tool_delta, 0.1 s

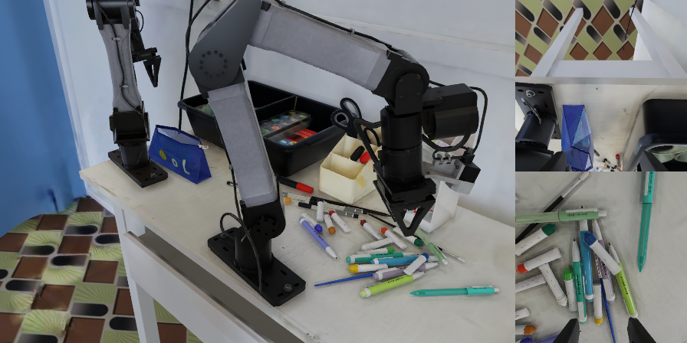R 238 424 576, 17 98 -5, 6 -6 -100, 40. L -306 383 1141, 22 95 -23, 70 1 71, 60. Camera 530, 0 50 87, 100 0 0

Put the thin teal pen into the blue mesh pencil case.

R560542533502502499501 L500500500500500500501
